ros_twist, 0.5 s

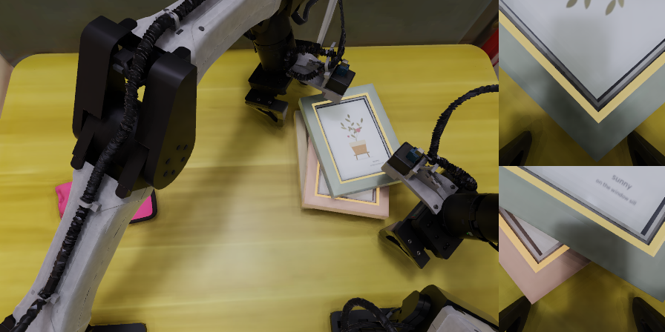R 168 -263 23, 28 26 -92, 65 -76 -1, 94. L 377 -106 23, -20 -31 -93, -84 54 1, 94. Camera 53 -1 546, 36 -4 -93, -5 -100 3

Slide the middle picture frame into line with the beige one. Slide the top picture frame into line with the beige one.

right_twist: {linear: {x: 0.070, y: 0.054, z: 0.010}, angular: {x: -0.01, y: -0.03, z: -0.01}}
right_gripper: {position: 0.089}
left_twist: {linear: {x: -0.041, y: -0.027, z: -0.003}, angular: {x: 0.01, y: -0.01, z: 0.01}}
left_gripper: {position: 0.089}
